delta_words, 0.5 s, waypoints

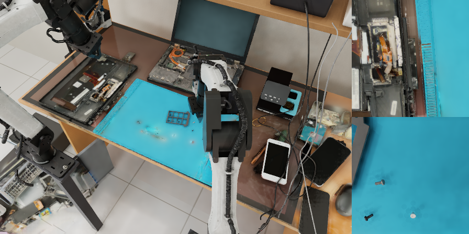R 93 750 576, 0 100 2, 98 0 22, 22. L -251 566 689, 18 93 31, 84 2 -54, 17. Camera 809, 0 79 61, 100 0 0

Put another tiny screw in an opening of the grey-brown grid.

R right 2 down 35 near 1 tipnear 1 L right 0 open 1
